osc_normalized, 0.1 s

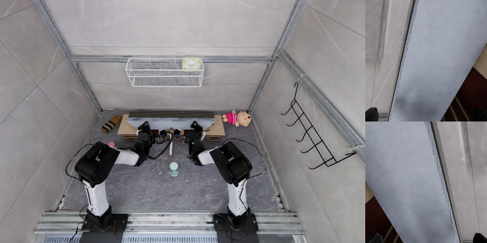R 475 -120 124, 98 -1 -19, 18 -29 94, 89. L 475 145 120, 98 0 -21, -20 -27 -94, 89. Camera -125 -53 888, 65 -1 -76, 0 -100 0

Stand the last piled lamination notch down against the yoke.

[0.000, 0.000, 0.000, 0.000, 0.000, 0.000, -1.00, 0.001, -0.001, 0.002, -0.004, -0.003, 0.002, -1.00]
